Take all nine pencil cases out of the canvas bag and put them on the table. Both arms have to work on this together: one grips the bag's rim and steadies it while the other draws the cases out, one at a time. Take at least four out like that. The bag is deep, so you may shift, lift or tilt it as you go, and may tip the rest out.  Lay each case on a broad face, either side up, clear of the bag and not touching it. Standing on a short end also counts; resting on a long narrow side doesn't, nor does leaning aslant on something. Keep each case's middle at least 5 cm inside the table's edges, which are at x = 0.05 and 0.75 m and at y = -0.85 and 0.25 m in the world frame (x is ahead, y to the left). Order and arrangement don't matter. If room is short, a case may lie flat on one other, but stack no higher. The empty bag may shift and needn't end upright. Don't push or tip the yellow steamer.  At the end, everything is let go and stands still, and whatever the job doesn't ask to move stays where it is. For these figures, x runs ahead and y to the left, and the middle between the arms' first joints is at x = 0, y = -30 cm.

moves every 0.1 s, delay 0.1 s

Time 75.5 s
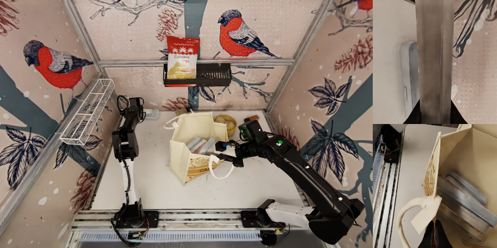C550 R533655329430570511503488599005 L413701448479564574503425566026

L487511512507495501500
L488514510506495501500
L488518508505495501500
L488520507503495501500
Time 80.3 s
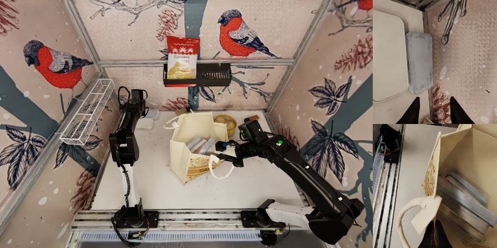C550 R533655329430570511503488599005 L424678436477567571506429570039

L522421486511507504505
L519432487510507503500
L529419478510510505500
L525424483512509504500
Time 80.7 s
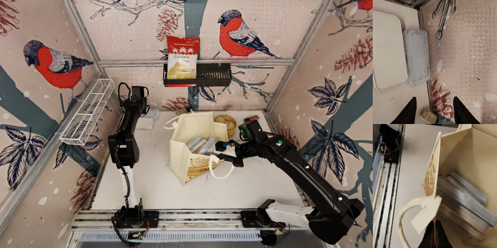C550 R533655329430570511503488599005 L427671433479567572510429569046

L519432487512507503500
L526428480512511504500
L536425469510516507500
L533432472509515506500
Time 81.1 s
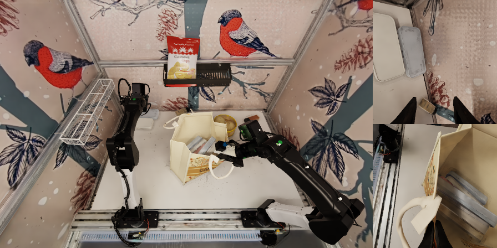C550 R533655329430570511503488599005 L431663430481564574516428567046

L536433470510517506500
L534442470509518506500
L535452468507519506500
L538452465507521507500
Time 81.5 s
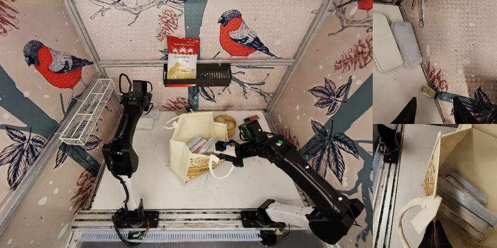C550 R533655329430570511503487599005 L440651423487562578529428562046

L542450464509524508500
L537451468509521507500
L536452467510522507500
L537455466510523508500
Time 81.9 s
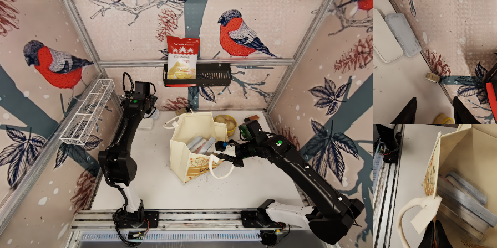C550 R533655329430570511503487599005 L450646413498562579547431556046

L532461469509520506500
L534459468509522507500
L535459466509524508500
L530463470509520506500
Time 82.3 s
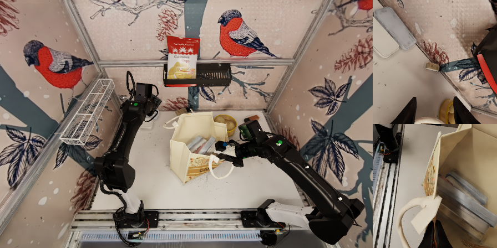C550 R533655329430570511503487599005 L458643406507562578561435546046

L533463466509522507500
L535463464509524507500
L529465470508520505500
L531465467508522506500
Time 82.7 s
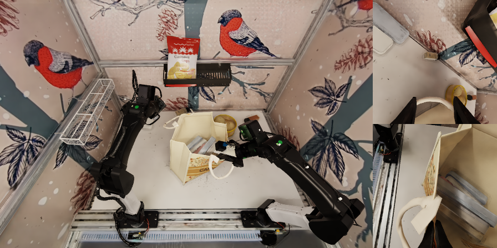C550 R533655329430570511503487599005 L466641398516563576574441533046

L532465465508523507500
L538464460508527509500
L541461457509529509500
L539459457510529508500
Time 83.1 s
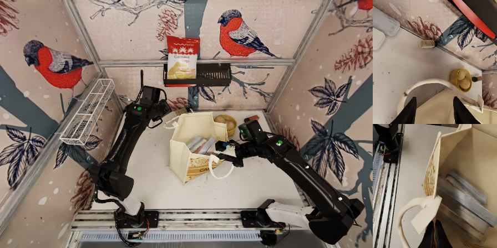C550 R533655329430570511503487599005 L475642391525567570584449518046

L538458458510529508500
L537461458509529508500
L538464459507529508500
L539474461505529509500
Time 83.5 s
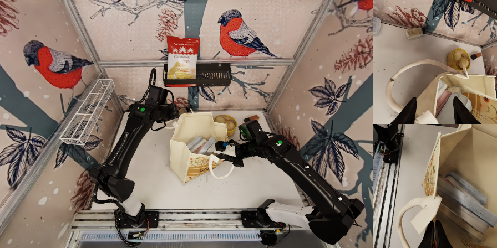C550 R533655329430570511503487599005 L486638381535569563591459495046

L540485464502528510500
L540497465500528511500
L539501466498527510500
L527495473500520506500
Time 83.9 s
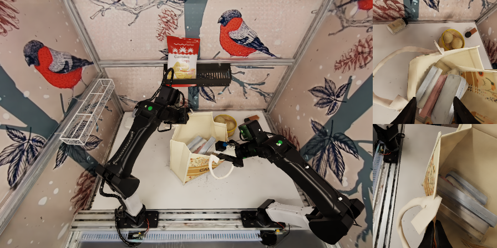C550 R533655329430570511503487599005 L498639372540576551591470472046

L526495474500519505500
L527498473499519505500
L525495477500517503500
L526502476498517505500
